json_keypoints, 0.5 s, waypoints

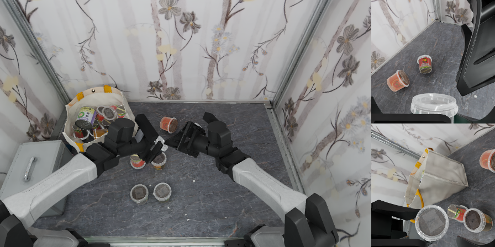R 303 -22 232, 56 77 -30, 23 -50 -84, 74. L 319 45 207, 55 -67 -50, -82 -55 -16, 56. Camera -122 -46 895, 62 -3 -78, -2 -100 2
{"right": {"points": [234.9, -114.6, 268.2, 292.0, 0.9, 271.4, 313.3, -45.8, 192.6]}, "left": {"points": [253.3, 125.0, 266.4, 288.1, 23.4, 200.5, 350.6, 65.7, 212.7]}}

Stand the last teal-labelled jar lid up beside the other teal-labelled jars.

{"right": {"points": [252.1, -81.9, 249.6, 308.5, 33.8, 257.8, 327.5, -8.0, 175.7]}, "left": {"points": [253.3, 124.3, 267.6, 305.0, 33.9, 205.4, 333.9, 53.5, 211.0]}}
